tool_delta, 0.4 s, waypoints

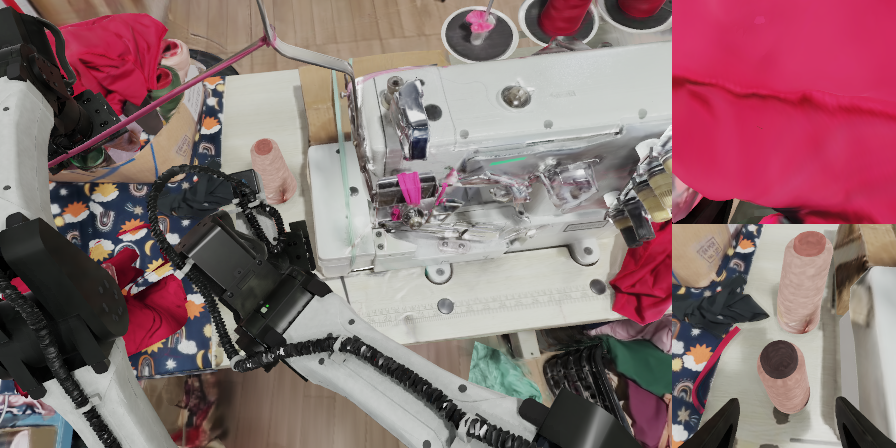R -104 552 220, -14 70 70, 98 -3 22, 69. L -388 556 377, -26 92 31, 78 1 63, 71. Camera 649, -1 92 40, 100 1 0

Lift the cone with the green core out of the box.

R519501478499506504501 L502499489499502500499
